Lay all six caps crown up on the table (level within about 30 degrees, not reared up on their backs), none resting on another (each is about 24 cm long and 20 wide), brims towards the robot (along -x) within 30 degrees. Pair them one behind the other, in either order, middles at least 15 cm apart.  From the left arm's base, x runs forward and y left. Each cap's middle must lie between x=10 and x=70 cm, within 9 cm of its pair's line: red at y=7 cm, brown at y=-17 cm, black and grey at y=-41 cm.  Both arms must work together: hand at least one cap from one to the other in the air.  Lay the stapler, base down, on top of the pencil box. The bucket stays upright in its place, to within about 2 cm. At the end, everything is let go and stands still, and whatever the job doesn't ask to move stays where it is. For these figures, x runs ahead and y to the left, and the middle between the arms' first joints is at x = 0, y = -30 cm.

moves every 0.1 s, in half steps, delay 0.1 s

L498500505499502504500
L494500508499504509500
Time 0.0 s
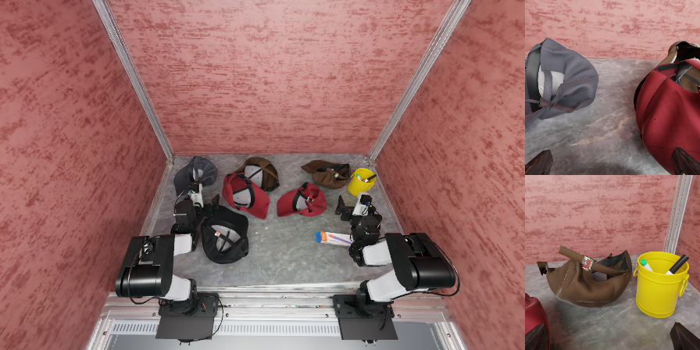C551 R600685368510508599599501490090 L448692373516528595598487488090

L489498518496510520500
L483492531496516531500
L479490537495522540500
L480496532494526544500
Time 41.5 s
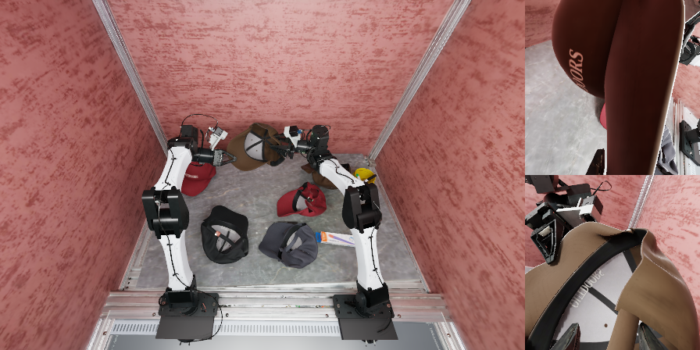C551 R514647411402499518518467593042 L479657394590536522541442429010

R551534525447524499500 L485516541545498531492
R571530516448524501500 L485512541547498532492
R591524513439530500500 L485510543551498537492
R606516514430536501500 L478508548557496542492
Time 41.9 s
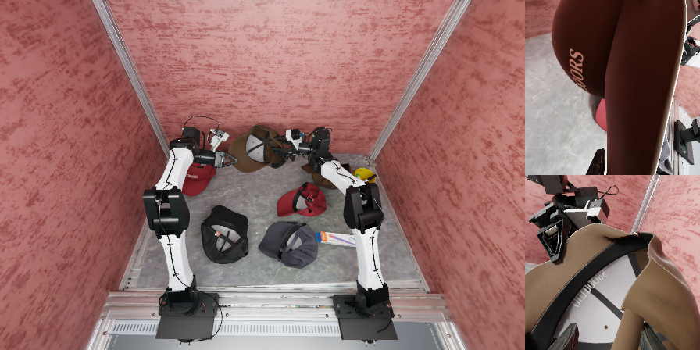C551 R517649409401499517516467593044 L481659392591537520539440430009

R603520523416546502500 L470516553563490552492
R602528532404554504500 L458526557569484565492
R603536541394562505500 L444534566576476579492
R595542543384568506500 L442534577584474589492
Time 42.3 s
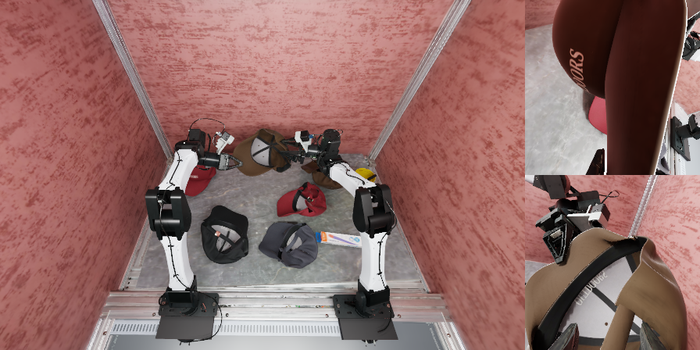C551 R526647406402501520519469593043 L484662389590540517540439432009

R576570535370568509500 L446512589597480591492
R565604535358570511500 L452488595606486592492
R571628535350572512500 L452474601611486593492
R561628536362566512500 L449458604606490580492
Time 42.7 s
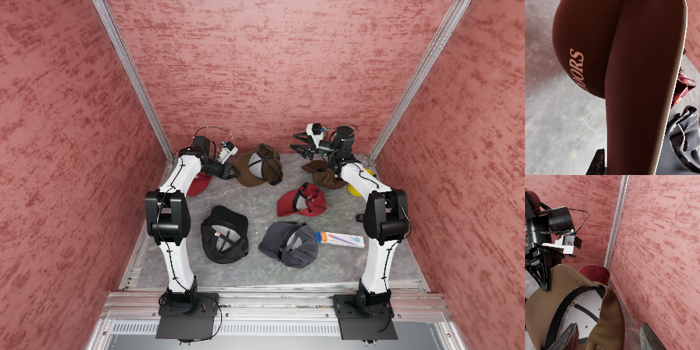C551 R535641406406502533532480592043 L483675387576561523559452435009

R569626529364568511500 L443454611606490580492
R580628523365572513505 L441454618607488582492
R590632515360576512505 L443456615607486588492
R581624514373570512500 L448438613600490575492
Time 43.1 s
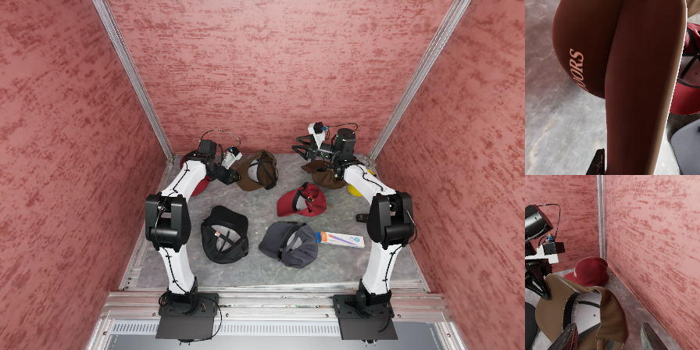C551 R539645407410508544544499590046 L482682387561573532569472433009

R568620512386560512500 L447416616596494562492
R555620511394552511500 L444400619592498551492
R548620509398548512500 L445402610587500548492
R548616509402548511500 L449404602583500545492
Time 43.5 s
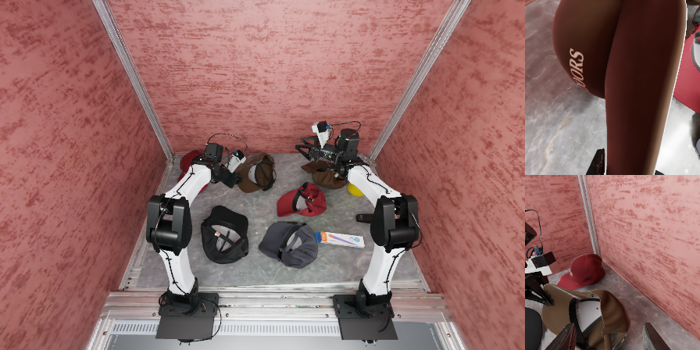C551 R542645407414512549551509586048 L482685389552577538572484433009

R548614509404548510500 L450404600581500544492
R562616502396556511500 L452422599582494554492
R576610495394562511500 L455450596580488565492
R587604487395568513500 L459484590574480572492
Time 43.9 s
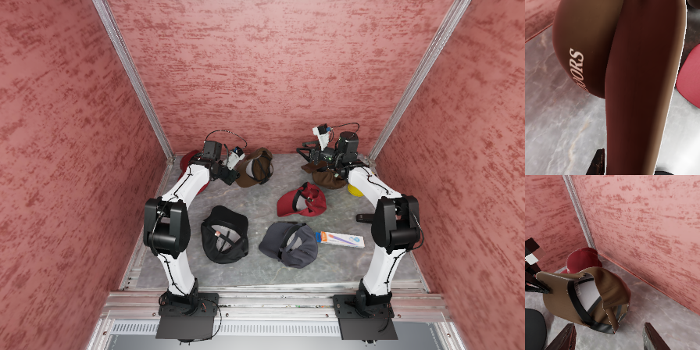C551 R545652408419520555558522578048 L479681392545575549574500433009

R589600482396570513500 L467504583568476574492
R591604477396570513500 L467504583567472572492
R594610472397572514500 L460508580564466575492
R600618465397574514505 L453518571558460577492
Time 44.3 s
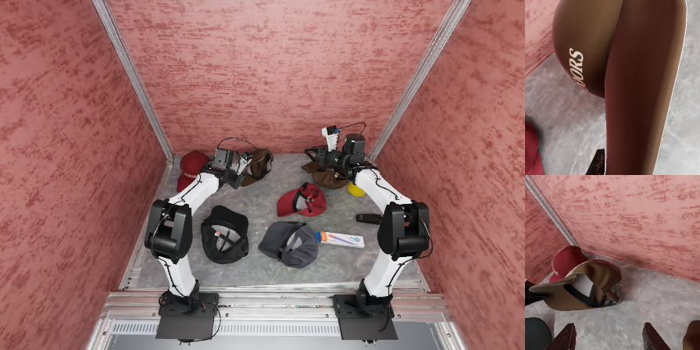C551 R555654407430530565571537560048 L482685395528572563574525438009

R603620460399576514505 L446528563555458578492
R603616454402576515500 L442532558550456578492
R605614449403576514500 L439534555548456578492
R607614442406578516500 L435526546545456580492
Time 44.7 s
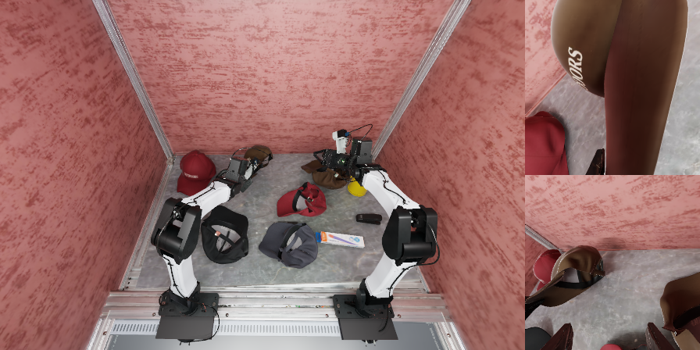C551 R567660405443543570580549535052 L484689399506563578573551454009

R607614436406578516500 L433518538540456579492
R605614430408580515500 L431508532538454580492
R603612424408580517500 L431500528536454579492
R602610420410580516500 L431506522535452577492
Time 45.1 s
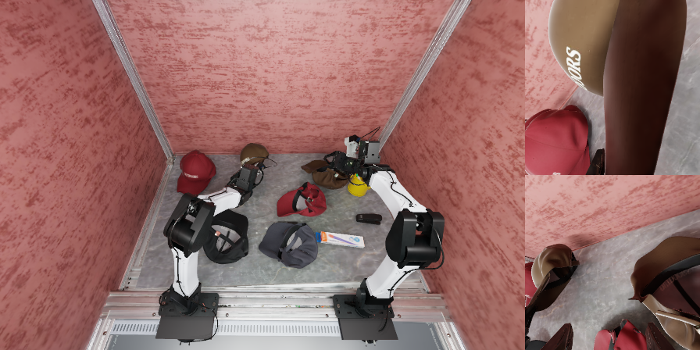C551 R578665402456554572583555510052 L482693403486552584564570468009

R600606417413580517500 L434510517534452575492
R598600411415582517500 L440528510530456564492
R595594408417582516500 L446544504524462551492
R592590405419584515500 L450550496518468540492
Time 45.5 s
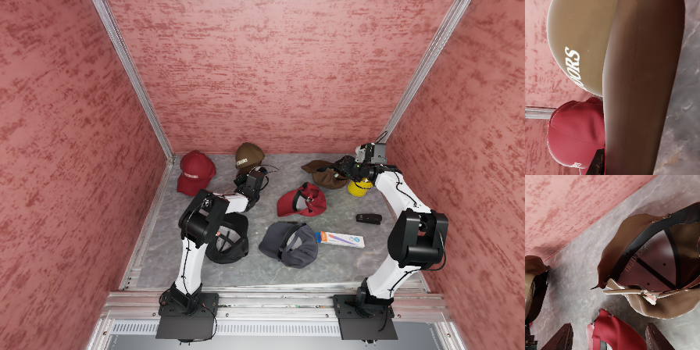C551 R591674397470568567579557477052 L479700406464535586547587485009

R589588403421584517500 L454556490512472534492
R586588400421584517500 L457550485499476528492
R584590395419584515500 L460546482486478522492
R581592392419584515500 L461546480474482517505
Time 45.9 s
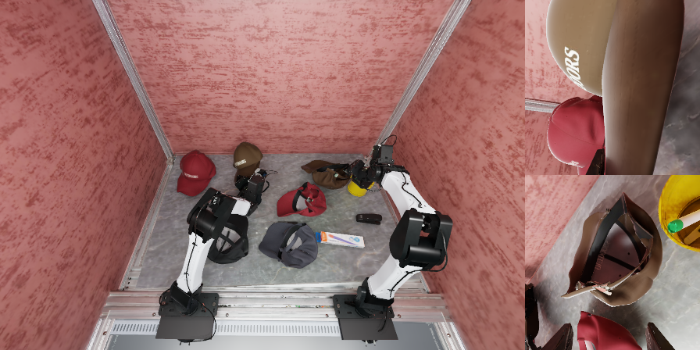C551 R602678392481577560568555451052 L478703408459527587546589494009

R575596387419584515500 L463550479467484516500
R555590396426572513500 L466552476467488520514
R553586391426572513500 L466562474460492520505
R554582388425574511500 L466556476461492516500
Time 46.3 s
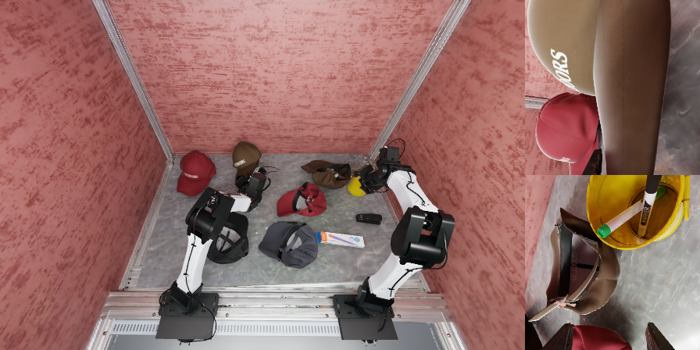C551 R610683387488585551553549431052 L478707406459539583550585485016

R564582378423582510500 L470526491472488505508
R566584371421584510500 L476522498471492502510
R546574382429572508500 L475518496479494507515
R541570380429570508500 L477502506488494508509
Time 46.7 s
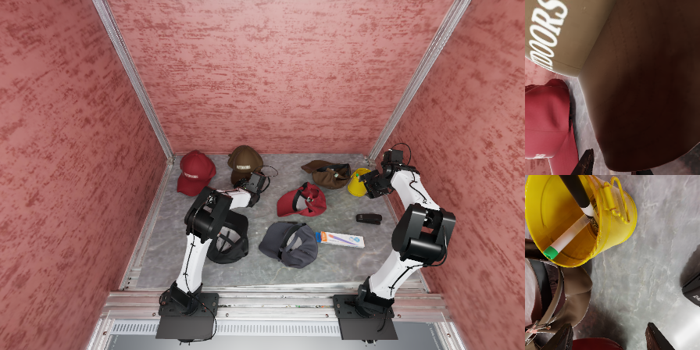C551 R617688382493590542538542417052 L477713403461556573554578469026

R540566378428572506500 L478492516494494506505
R543568375428572506500 L487480513501494510500
R542568371427572504500 L496474506509494514500
R531564375431566503500 L505472490515496518506
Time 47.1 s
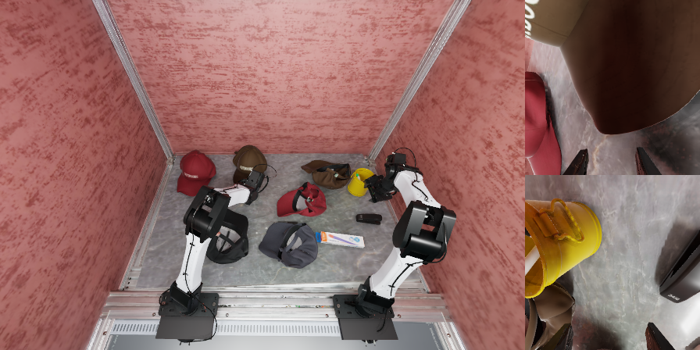C551 R622693377496594533522533408052 L477717400465568564559569458035

R524560380433562502500 L512464481518496521506
R517558384437556503500 L516442484522498520500
R514556387439550502500 L507426495522498522500
R508554389439546502500 L491420511525496523500
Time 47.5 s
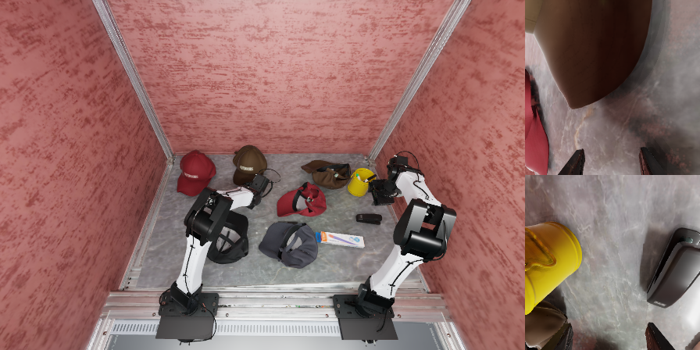C551 R627697374498596526508526404052 L481718392466572560560566455040

R504552391441542501500 L481422524525496523500
R501552392442540503500 L479426531526496525500
R501550392444540503500 L480430534526496525500
R501548394444538503500 L483428538527496524500
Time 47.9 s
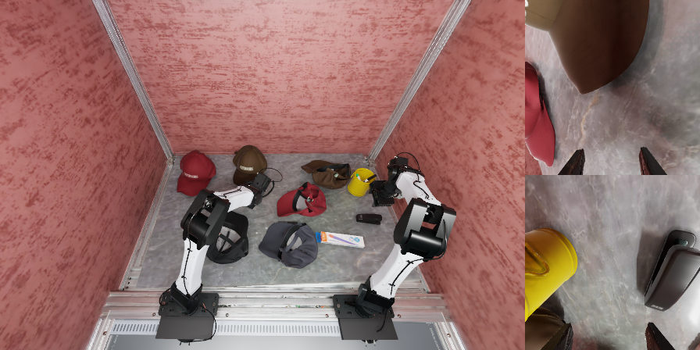C551 R628698373499597525506525403052 L482714389466573559561565455040

R499548394444538503500 L485424541529498524500
R500546396446538502500 L485424543531498523500
R501544398446538502500 L486424545531498523500
R501544398446538502500 L486424545529498524500
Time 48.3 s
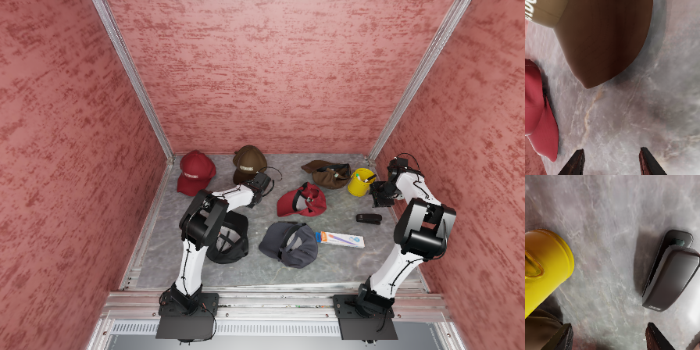C551 R628699372499597524505524403052 L481711388465573558560565454040

R499542399446536502500 L486426545529498524500
R499542399446536502500 L488430544529498524500
R498536403448534501500 L486436545531498523500
R496524408454532501500 L486440545531498523500
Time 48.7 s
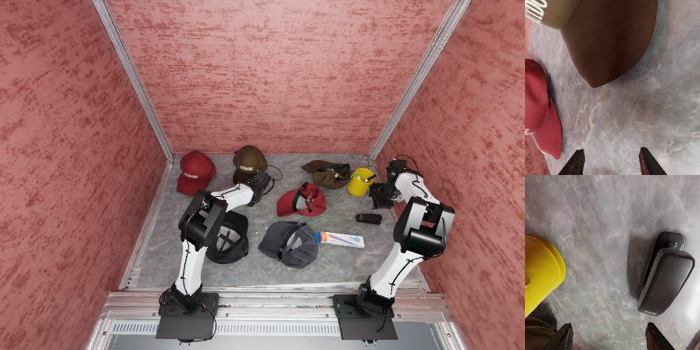C551 R628702371500598519501519402052 L481709389465573558560565454040

R493512418460526501500 L486440545531498523500
R490506429467522503500 L486440545531498523500
R488504441474516505500 L487442543529498522500
R486502452479512505500 L490448537526498519500
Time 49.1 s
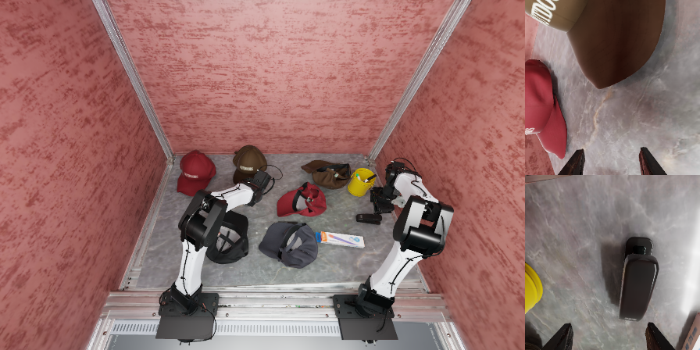C551 R630704366503599510494510401052 L481709389464572559559567455040

R484502461483506506500 L490456531522498516500
R486500471487504506500 L489468523517496513500
R488500479491500505500 L488478515514496510500
R492498488495498504500 L491484510509496507500
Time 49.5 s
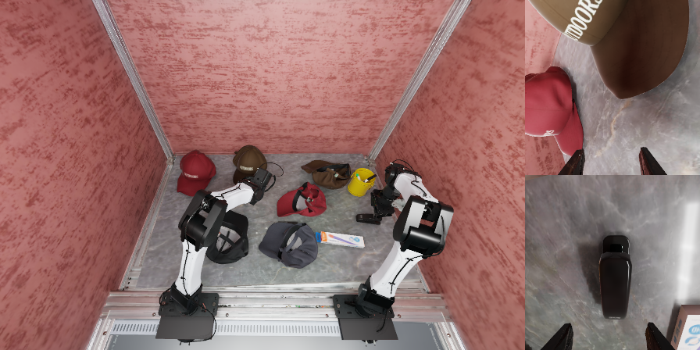C551 R629704361502600502488502401052 L481704393460565565555574461040

R494498496 L495492504506496504500
R496498499 L496498499
R497498503
R498498505 L499504498
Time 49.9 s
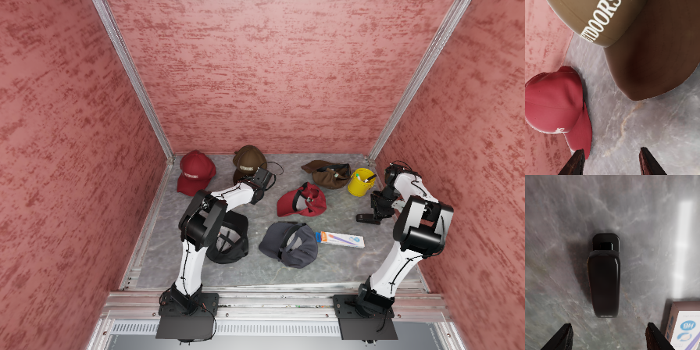C551 R628704359501600499488500401052 L480702394458561567553577464040

R499498504 L501504497
R499498504 L501504497
R499498504 L501504497
R499498504 L501504497
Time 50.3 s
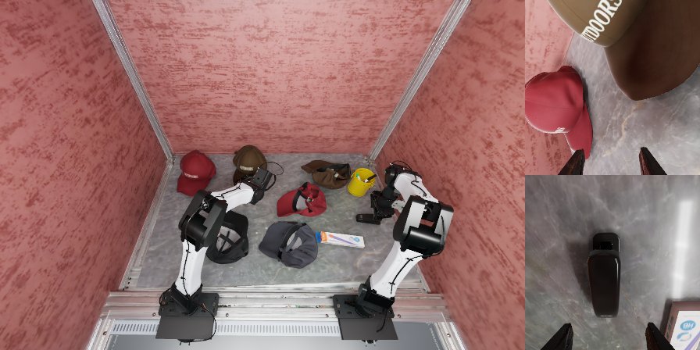C551 R628704359501600500488500401052 L480702394457561567553577464040

R499498504 L499504498
L499504498
L499504498
R501506504 L499504498
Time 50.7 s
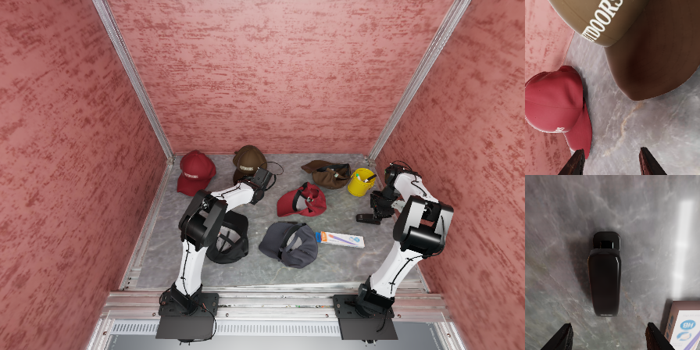C551 R628704359500600500489500401052 L480702394457561567554577465040

R503514503501502497500 L499504498
R505532507502502495500 L499504498
R508548510502504493500 L499504498
R510558511503504490500
R512564515503504490500
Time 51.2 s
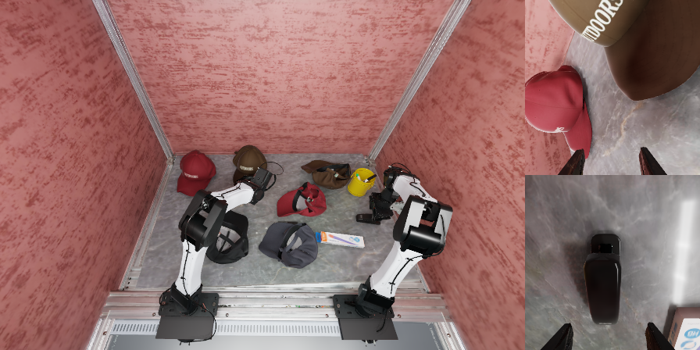C551 R628708359501600501489501401052 L480702394457561567554577465040

R511564513501504491500
R511560513500504494500
R510544511502504493500
R508534510500504494500
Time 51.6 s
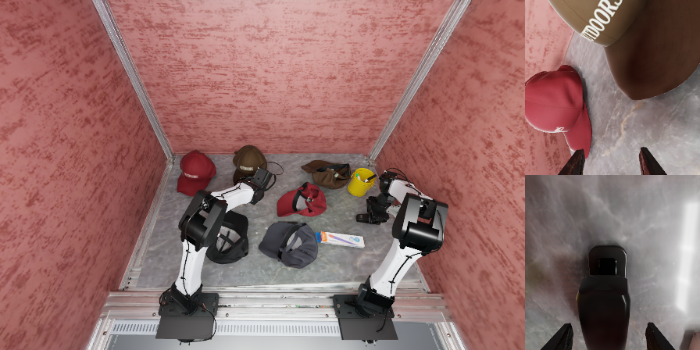C551 R628716360502600501488502401052 L480702394457561567554577465040

R506524506500502494460
R506520504499502496460
R504518501499502496466
R504518501497502497470
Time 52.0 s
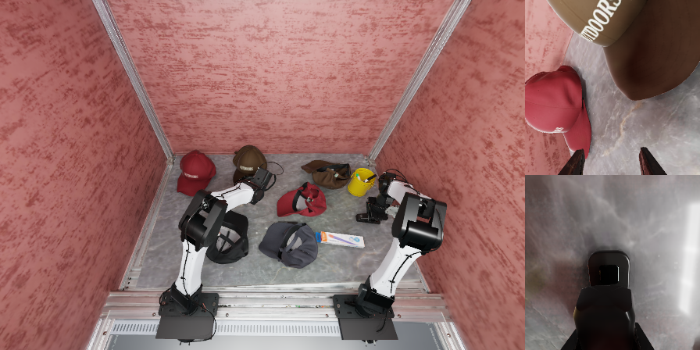C551 R629718361503600503488503401030 L480702394458561567554576464040

R504518501497502497470
R504518501497502497470
R504508501
R504498501
R502474499
R499448498
R478438486496504501490
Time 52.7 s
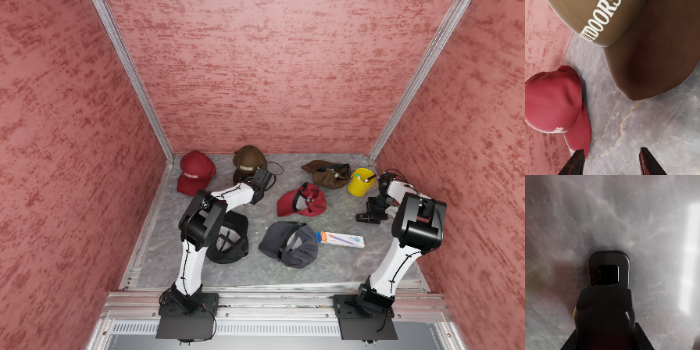C551 R629717361503600502488502401030 L480702394458561567554576464040

R455430475498504507490
R436442461497506510490
R422450453498506513490
R418464441499508511490
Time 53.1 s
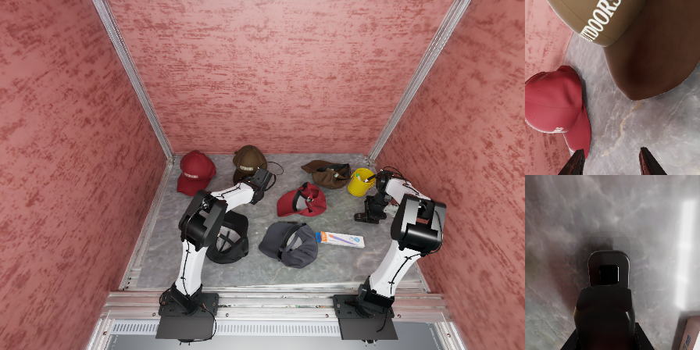C551 R623713358502600499487500401030 L480702394458561567554576464040

R418474440500510506490
R420466445504508499490
R423456461512506492490
R428452468514502491490
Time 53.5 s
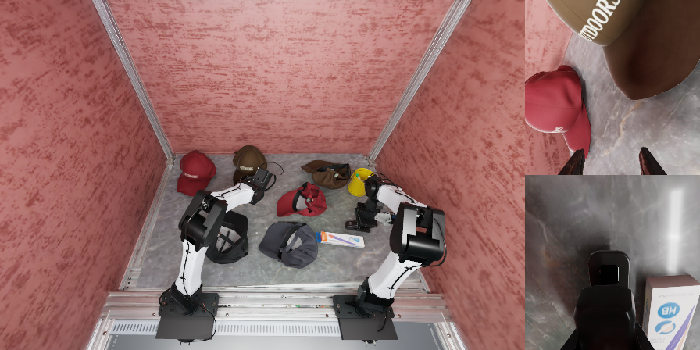C551 R612713349500600495486495401030 L480702394458561567554576464040

R435454465512502492490
R460462476509504495490
R467472473504502499490
R471478470
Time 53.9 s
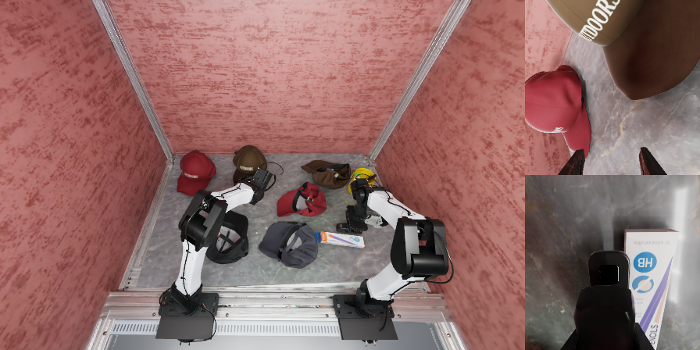C551 R599709344504600500489501401030 L480702394458561567554576464040

R467478465500500500490
R471476470
R478480474501500502490
R485488476
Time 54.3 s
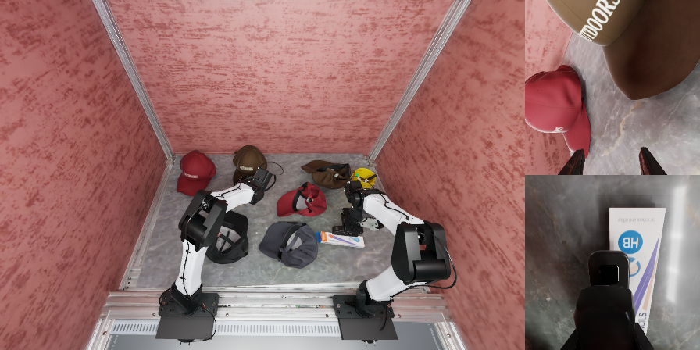C551 R594708341504600500490501400030 L480702394458561567554576464040

R485490476
R485490480501500502490
R486486484
R490484491
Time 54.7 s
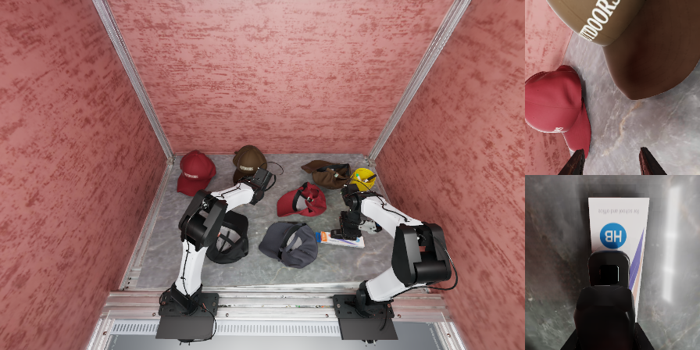C551 R592710338504600498491498400031 L480702394458561567554576464040

R492488494
R492492496
R494492496
R495486498
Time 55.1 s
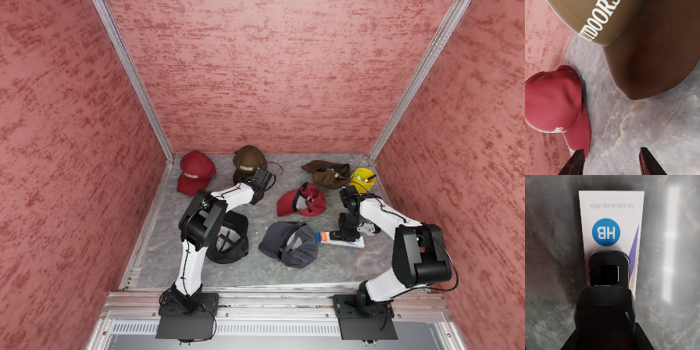C551 R591711336504600498491498400031 L480702394458561567554576464040

R496482501
R496480501
R497480499
R497480499
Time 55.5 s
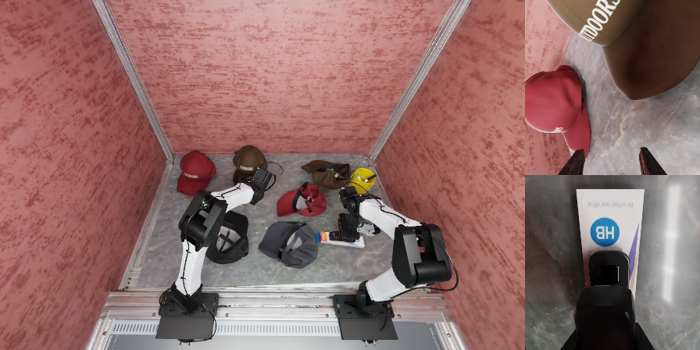C551 R591712337504600498491499400031 L480702394458561567554576464040

R497482499
R497488497
R498494494
R497496497
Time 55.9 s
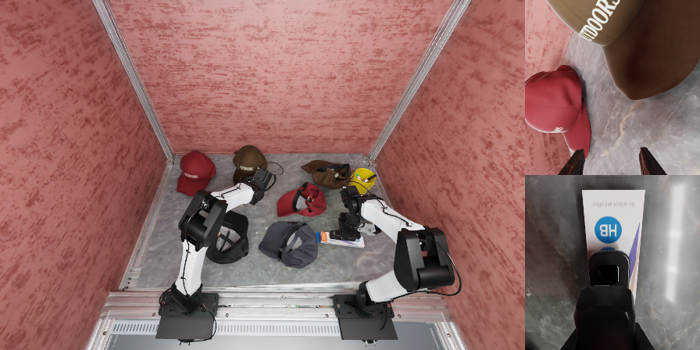C551 R591710337504600501490501400031 L480702394458561567554576464040

R497496499
R499496503
R499496504
R499498504
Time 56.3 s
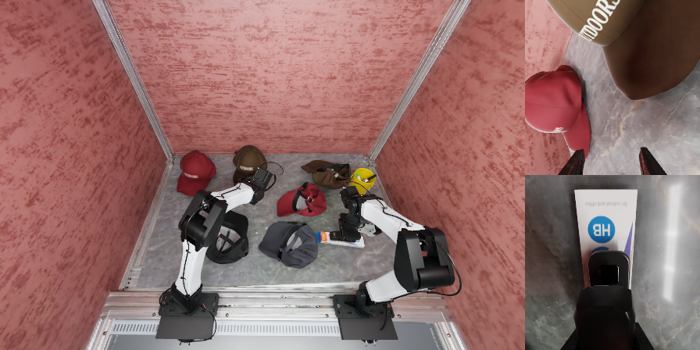C551 R591710336503600499490499400030 L480702394458561567554576464040

R499498504
R499498504
R499498504
hold
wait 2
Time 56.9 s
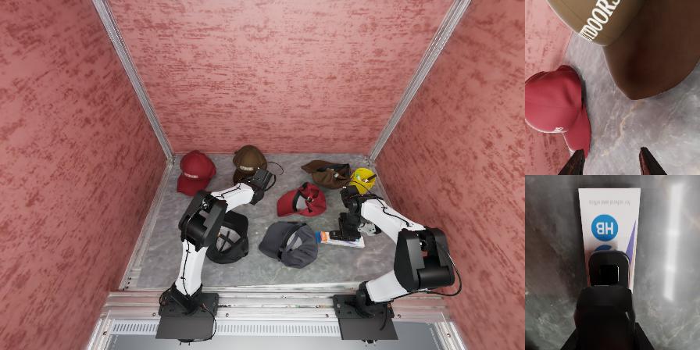C551 R591709336503600500490500400030 L480702394458561567554576464040

R502506499500498500490 L499492503502504499500
R504512499 L498484505504508499500
R504520499 L495460510511520496500
R504526499 L496434520518530492500
R503530497 L491414530528536488500
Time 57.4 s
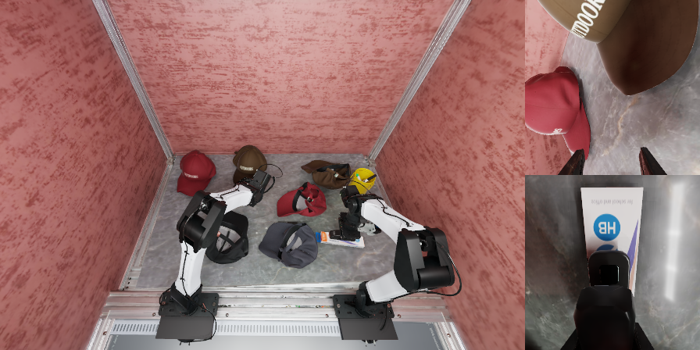C551 R591710337503600501490501400030 L479702392461562568551577460040

R502532495 L495406540533542486500
R502528495 L499412539536546488505
R504526492 L506418536538548489505
R504524492494498500490 L510420535541550490506
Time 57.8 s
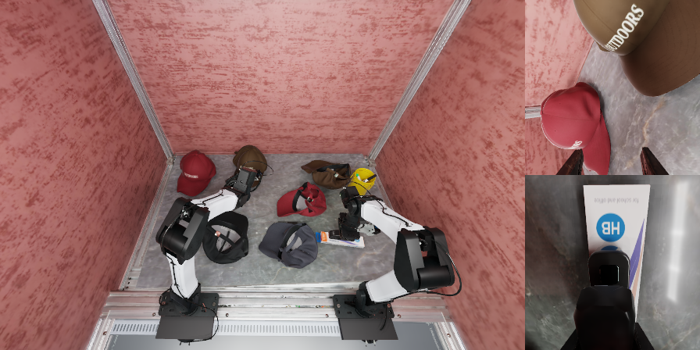C551 R591711337503600502490503401030 L474693394476555580548578460044

R505522490494498500490 L513416531543550489500
R503522490494498500490 L514414529541548490500
R503522490494498500490 L517412526542546492500
R503518490494498500490 L520416521540542493500
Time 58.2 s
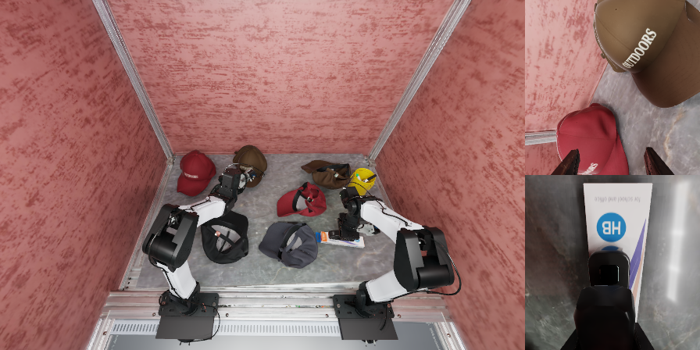C551 R590712337503600502491502400030 L471687397494545589543582462048

R502512495 L520426516536538494500
R503506497498500501516 L519434512530534496500
R503504497498500501516 L517438511528530497500
R501494497497500499515 L515442507526526495500
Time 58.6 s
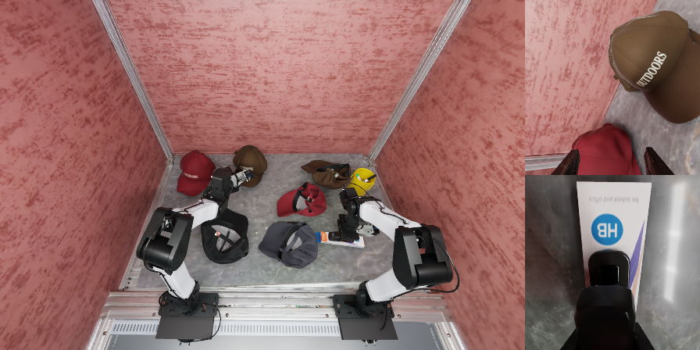C551 R591713337502600500492500400038 L472681398509535593539585464048

R499482498 L513446506524522496500
R499454498 L512452504520518497500
R498426501 L510456505518516498500
R491416503499488496500 L510460503516512497500
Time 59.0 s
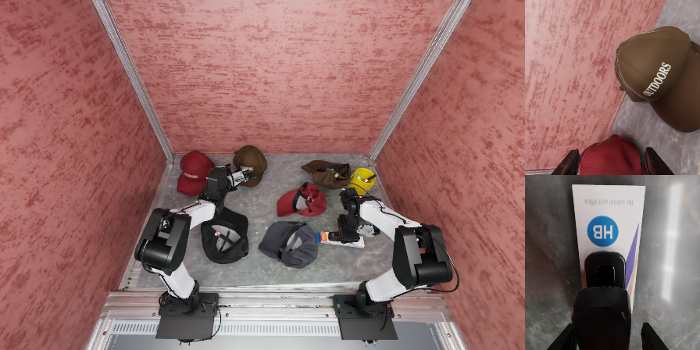C551 R591712336502600499492499400045 L472678399517530594537586466048

R482420498497474492500 L508464504514508497500
R479440488492460490500 L508468504514506497500
R476452485490450484500 L505468502511506496500
R481460488490448482500 L505470502511506496500
